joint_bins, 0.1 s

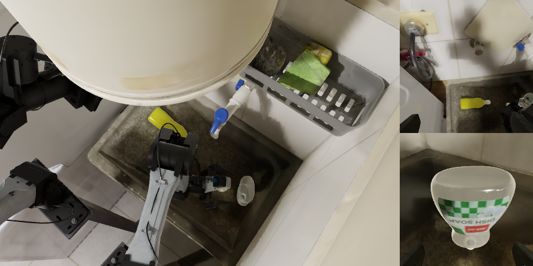R joints 28 184 73 45 67 63, 352 -143 -11, 58 -73 -36, -78 -62 0, 92. L joints 18 45 42 -33 16 11, 274 195 483, 83 -2 -55, -2 -100 -1, 92. Camera 143 -201 1124, 24 21 -95, 66 -75 0

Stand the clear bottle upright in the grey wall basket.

127 128 129 128 129 128 254 128 128 128 128 128 128 255
